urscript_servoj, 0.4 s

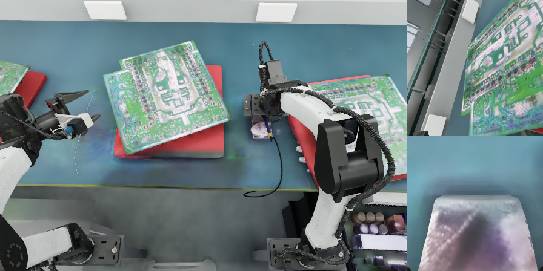R joints 14 116 80 -33 5 12, 449 -215 54, 39 0 -92, 2 -100 0, 94. L joints 21 78 42 3 63 88, 356 289 212, 68 -69 -25, -53 -23 -82, 68. Camera -17 -26 820, 43 1 -90, 2 -100 0
servoj([0.2397, 2.0177, 1.3978, -0.5679, 0.0902, 0.2055]) # right
rq_move(0) # right
servoj([0.3721, 1.3609, 0.7304, 0.0489, 1.0913, 1.5321]) # left
rq_move(70) # left

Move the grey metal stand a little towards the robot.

servoj([0.2401, 2.0327, 1.3569, -0.5081, 0.0898, 0.2149]) # right
rq_move(108) # right
servoj([0.3165, 1.3473, 0.9182, -0.3100, 0.8574, 1.2815]) # left
rq_move(51) # left
